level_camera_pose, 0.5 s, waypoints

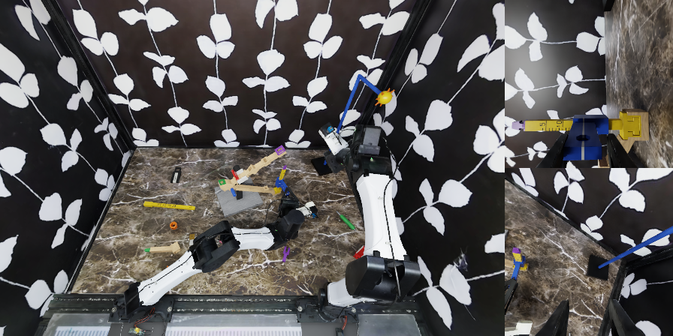R 277 566 539, -12 60 79, 82 -38 42, 39. L 155 803 525, 5 6 100, -8 99 -6, 37. Camera 892, 1 77 64, 100 -1 0
R569642385488560579582462542039 L539701381505506600492599494037

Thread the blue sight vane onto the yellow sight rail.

L539701381505506600492599494049
